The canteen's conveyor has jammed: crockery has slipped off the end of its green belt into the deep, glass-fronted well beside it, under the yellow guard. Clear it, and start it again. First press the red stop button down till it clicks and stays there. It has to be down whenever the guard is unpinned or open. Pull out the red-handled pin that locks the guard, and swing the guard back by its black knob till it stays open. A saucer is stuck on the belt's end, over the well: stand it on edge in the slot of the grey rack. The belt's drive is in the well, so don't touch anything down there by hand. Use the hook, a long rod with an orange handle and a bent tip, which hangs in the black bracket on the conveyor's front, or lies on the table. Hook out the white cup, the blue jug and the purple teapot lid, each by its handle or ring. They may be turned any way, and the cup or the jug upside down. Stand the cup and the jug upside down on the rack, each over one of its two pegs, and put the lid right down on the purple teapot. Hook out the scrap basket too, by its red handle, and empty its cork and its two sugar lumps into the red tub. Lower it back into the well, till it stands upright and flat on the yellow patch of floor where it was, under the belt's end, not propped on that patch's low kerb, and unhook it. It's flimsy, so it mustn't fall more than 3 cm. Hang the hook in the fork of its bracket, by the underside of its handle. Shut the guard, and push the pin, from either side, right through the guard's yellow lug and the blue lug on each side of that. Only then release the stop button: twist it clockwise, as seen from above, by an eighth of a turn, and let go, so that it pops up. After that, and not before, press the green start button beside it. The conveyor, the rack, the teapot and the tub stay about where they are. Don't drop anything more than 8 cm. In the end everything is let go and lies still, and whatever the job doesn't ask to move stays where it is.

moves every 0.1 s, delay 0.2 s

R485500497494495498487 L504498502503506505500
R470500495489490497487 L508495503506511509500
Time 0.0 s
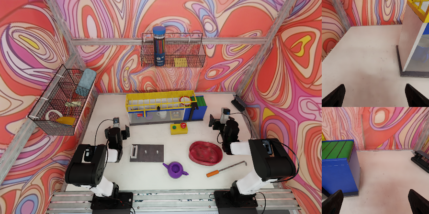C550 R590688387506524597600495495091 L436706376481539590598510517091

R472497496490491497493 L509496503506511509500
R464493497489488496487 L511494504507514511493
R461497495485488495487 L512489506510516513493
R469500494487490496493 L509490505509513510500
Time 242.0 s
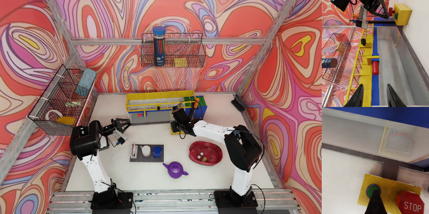C550 R523703382482578560594496533000 L458691378590501544500600499036

R497524496497499499504
R498522496497499499500
R498520496
R498520496497499499500
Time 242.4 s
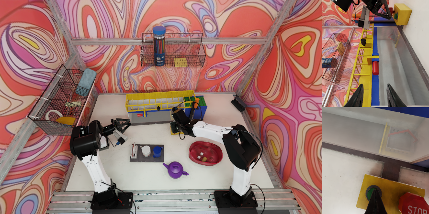C550 R523705382482578560594496533000 L458691378590501544500600499036

R498521495497499499500
R499518495497499499500
R499512496
R499506497
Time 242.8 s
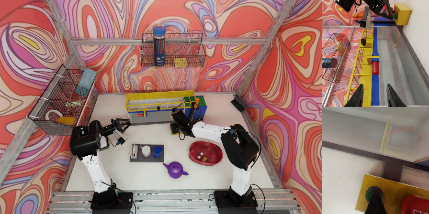C550 R522707382482578560594496533000 L458691378590501544500600499036

R501507496
R502508495498500498500
R502507496
R502507496
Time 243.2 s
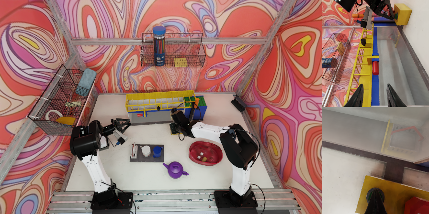C550 R522708382481578560594497534000 L458691378590501544500600499036

R502506496
R502505496
R502505496
R502505496
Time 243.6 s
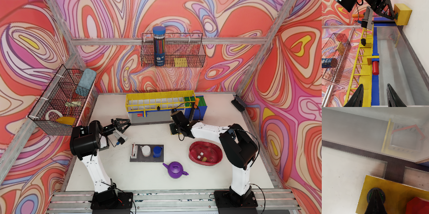C550 R522709382481578560594496534000 L458691378590501544500600499036

R503504497
R503504497
R503504497
R502503498
R502502499
R502502499
R502502499
R502502499
R502502499
R502502499
R502502499
R501501499
R501501499
R501501499
hold
R502486498499500500514
R502472497499500499506
R505464486499500500524
R506458477501499501520
R504460477503499503540
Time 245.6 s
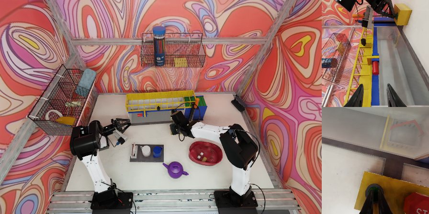C550 R523709380484580558594495534011 L458691378590501544500600499036

R497458488508500506528
R491455503512501509515
R489455509513501510500
R489454512514501510500
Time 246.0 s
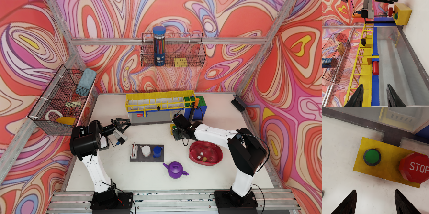C550 R528709368489587548593492536054 L458691378590501544500600499036

R488454513514501511500
R487453513515501511500
R487454514515502511500
R486455516515502511500
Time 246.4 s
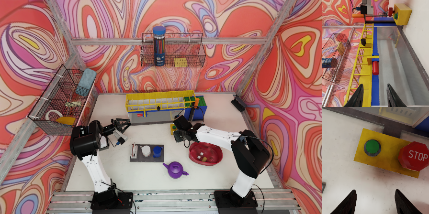C550 R529708365489588547593492536054 L458691378590501544500600499036

R486456519515502510500
R486457521515502510500
R486457521515501510500
R486457522515501511500
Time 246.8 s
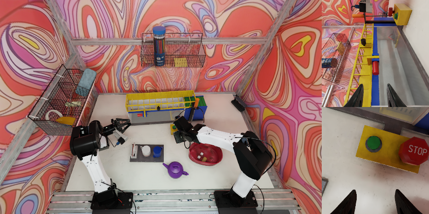C550 R529707363489588547593492536054 L458691378590501544500600499036

R485457522515501511500
R485460521515501510500
R487468519512501508500
R489479515509501506500
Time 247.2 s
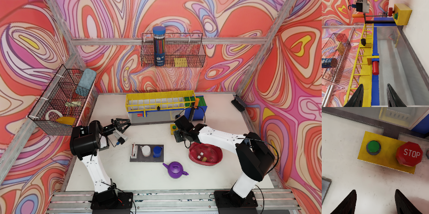C550 R528703364487585551593493535054 L458691378590501544500600499036

R491487510506500504500
R495494505503500503500
R497497502
R499499501
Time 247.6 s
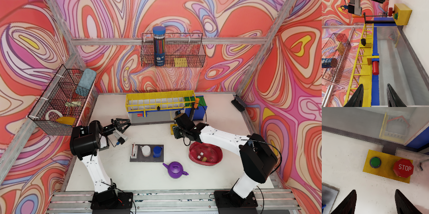C550 R526697368483580558594495534054 L458691378590501544500600499036

hold
hold
hold
hold
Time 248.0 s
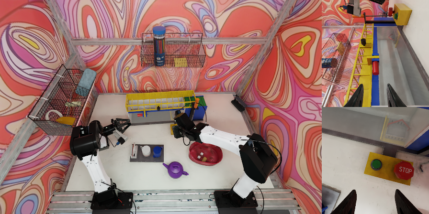C550 R526696369482579559594496534054 L458691378590501544500600499036

hold
hold
hold
hold
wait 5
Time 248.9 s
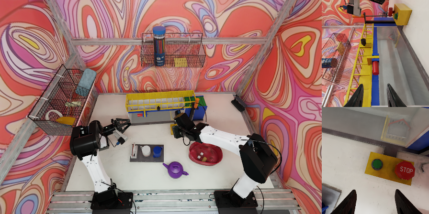C550 R525696369482579559594496534054 L458691378590501544500600499036

done
